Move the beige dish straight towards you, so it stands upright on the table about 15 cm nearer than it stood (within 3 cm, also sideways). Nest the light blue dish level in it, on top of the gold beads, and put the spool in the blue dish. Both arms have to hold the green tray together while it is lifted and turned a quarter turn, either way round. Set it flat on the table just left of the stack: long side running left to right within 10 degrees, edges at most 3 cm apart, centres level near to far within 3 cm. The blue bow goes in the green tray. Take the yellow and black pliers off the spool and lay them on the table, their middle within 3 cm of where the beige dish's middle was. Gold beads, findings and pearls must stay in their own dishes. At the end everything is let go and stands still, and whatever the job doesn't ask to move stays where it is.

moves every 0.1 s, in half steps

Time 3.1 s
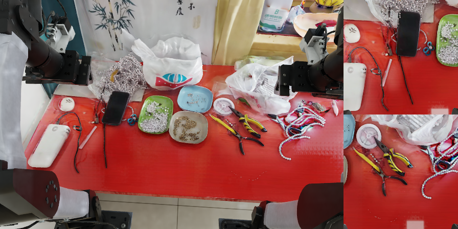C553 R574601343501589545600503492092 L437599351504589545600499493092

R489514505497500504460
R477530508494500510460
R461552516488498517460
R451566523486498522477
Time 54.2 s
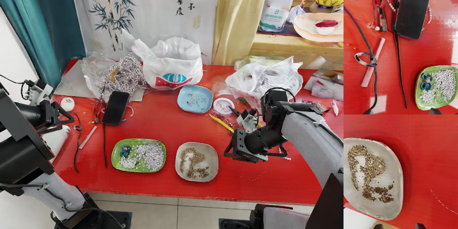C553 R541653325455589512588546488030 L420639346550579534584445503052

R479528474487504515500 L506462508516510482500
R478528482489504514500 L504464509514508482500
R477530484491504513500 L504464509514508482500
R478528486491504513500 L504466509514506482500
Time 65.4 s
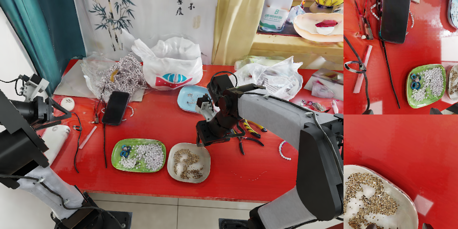C553 R524657339472596510590523536042 L420634347559572536579439494052

R499484560524456467500
R499484560524456467500
R498482561524456467500
R498482561524456467500
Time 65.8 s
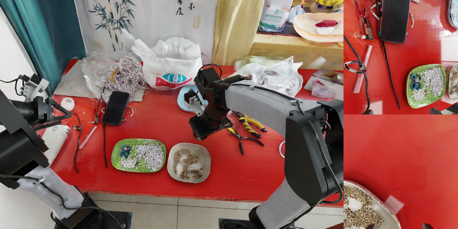C553 R522656346483597514584507553042 L420634347559572536579439494052

R497482563524456467500
R497482563524456467500
R496482566525456464500
R494480567526456466500
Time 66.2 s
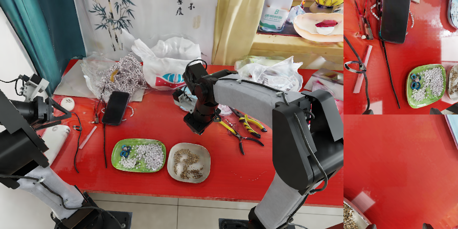C553 R520656354495598521569488572042 L420634347559572536579439494052

R495478569526456466500
R494478571526456466500
R491478575529456467500
R488478574529456468500
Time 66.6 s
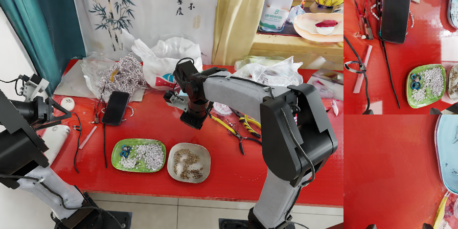C553 R519656360505596528549473583042 L420634347559572536579439494052

R491480570529456468500
R490480569530458470500
R489484571526468476500
R489490567523476483500
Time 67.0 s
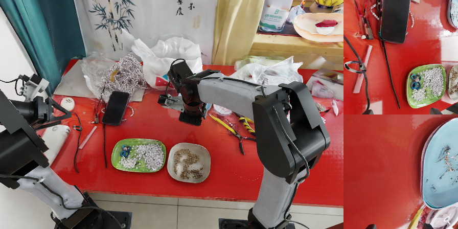C553 R518656366510592537529461588042 L420634347559572536579439494052

R491494562516484488500
R492488553516490492500
R494486547514494498500
R496488544515498499500
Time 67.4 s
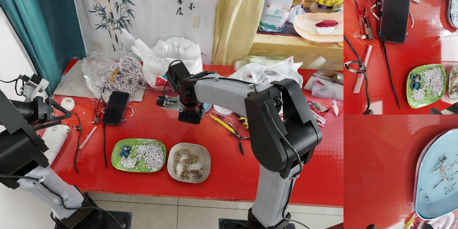C553 R518658369511591540523459588042 L420634347559572536579439494052

R497494541513498500500
R499500540511500499500
R500502538511500499500
R501502535510500498500
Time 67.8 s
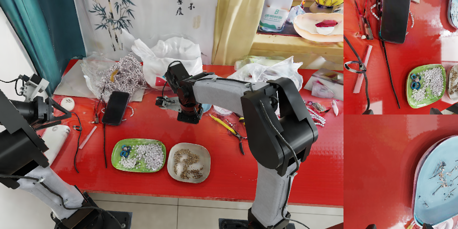C553 R517660371511591540522458588042 L420634347559572536579439494052

R502494532511500499500
R503490530511500499500
R504490527508500498500
R506490526508500498500
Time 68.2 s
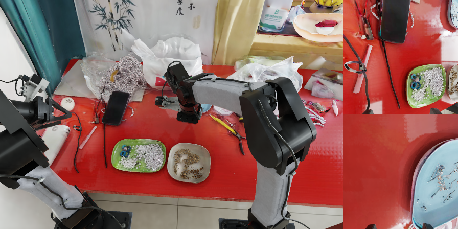C553 R516660372510590541522457588042 L420634347559572536579439494052

R505490524508500498500
R505490524508500498500
R505490524508500498500
R505490524508502498500
R505490524508502498500
R505490524508502498500
R505490524508500498500
R505490524508500498500
R505490524508502498500
R506490522506502499500
R506490522506502499500
R504490522506502499500
R504490522506502499500
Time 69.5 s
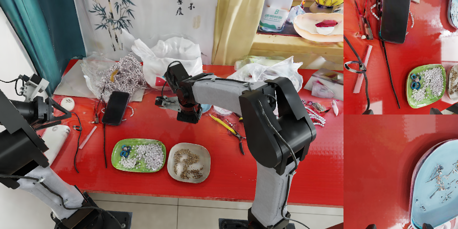C553 R516661372511590542521457588042 L420634347559572536579439494052

R504490522506502499500
R504488522507502501500
R504488522507502501500
R505488520507502501500
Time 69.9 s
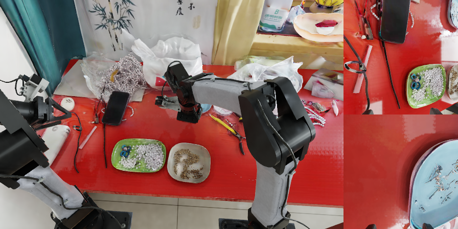C553 R516661372511590542522457587042 L420634347559572536579439494052

R504488518506500499500
R504490518506500499500
R503490516
R503490516
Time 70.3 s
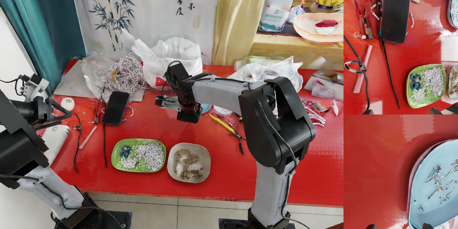C553 R516661373511590543521456587042 L420634347559572536579439494052

R506496517
R509500518
R510504517
R511510515504498500500
R512516512
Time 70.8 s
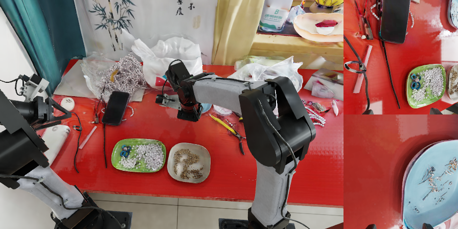C553 R517660374510589545521454586042 L420634347559572536579439494052

R512520507
R511526506
R511528504
R509526505
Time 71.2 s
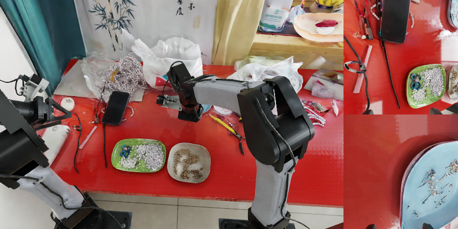C553 R517662375510589545521454586042 L420634347559572536579439494052

R511526504
R510526506
R509526505
R509526505
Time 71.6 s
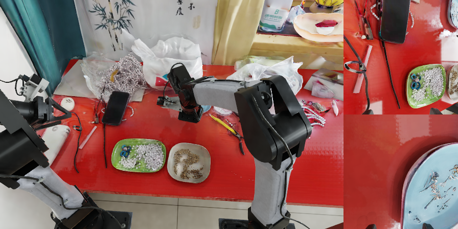C553 R517665376510588545521453586042 L420634347559572536579439494052

R509528505
R509526505
R510528502
R510528502
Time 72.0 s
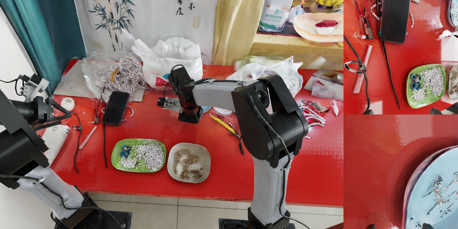C553 R518667377511588546521453586042 L420634347559572536579439494052

R509526500
R507528501
R507528501
R506528499
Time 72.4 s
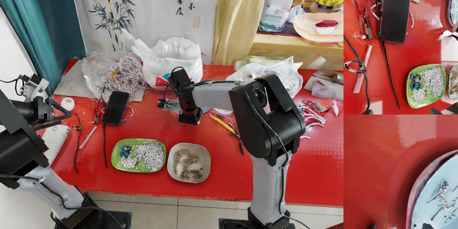C553 R518669378510588546521453586042 L420634347559572536579439494052

R508528498
R509534496
R510538493
R500500500500500500500
